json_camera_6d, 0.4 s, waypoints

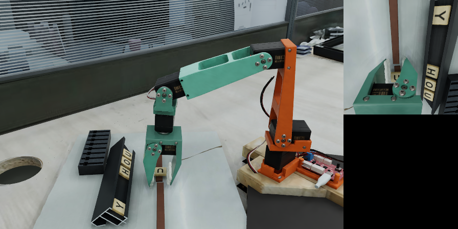R -23 85 461, -5 89 45, -100 -4 -4, 16. Camera 298, -1 -91 -42
{"arm": {"position": [-0.023, 0.085, 0.461], "rotation": [0.016, 0.447, -0.894, -0.998, -0.042, -0.039], "gripper": 0.016}}

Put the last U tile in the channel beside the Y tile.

{"arm": {"position": [-0.023, 0.080, 0.458], "rotation": [0.003, 0.448, -0.894, -0.998, -0.061, -0.034], "gripper": 0.002}}
